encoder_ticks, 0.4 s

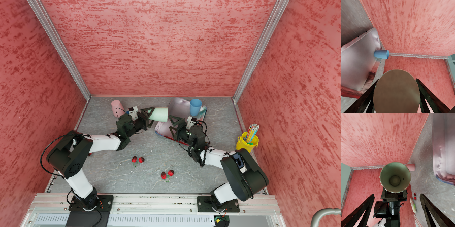R joints 27 84 29 51 -15 90, 351 -74 208, 74 67 -8, -7 -4 -100, 93. L joints -30 100 46 50 12 -89, 409 24 212, 74 -67 -7, 5 -5 100, 69. Camera -147 -69 895, 63 0 -77, 1 -100 1
2359,3002,2377,2624,1877,3071,93,1702,3182,2566,2622,2183,1036,69

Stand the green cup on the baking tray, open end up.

2362,2985,2376,2643,1903,3076,94,1699,3176,2568,2651,2170,1021,57
